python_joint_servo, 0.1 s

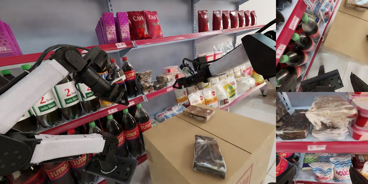R joints 27 121 93 2 -23 -6, 515 33 595, 56 73 -39, 77 -64 -8, 91. L joints -18 36 66 -85 0 0, 120 263 657, 55 -17 -82, -30 -95 0, 92. Camera -252 -8 827, 87 40 -30, 36 -92 -18
right.servo_j([0.465, 2.114, 1.630, 0.037, -0.405, -0.101])
right.gripper.move(0.091)
left.servo_j([-0.321, 0.621, 1.146, -1.490, -0.007, -0.008])
left.gripper.move(0.092)

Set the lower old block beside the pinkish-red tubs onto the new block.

right.servo_j([0.475, 2.160, 1.768, 0.070, -0.356, -0.112])
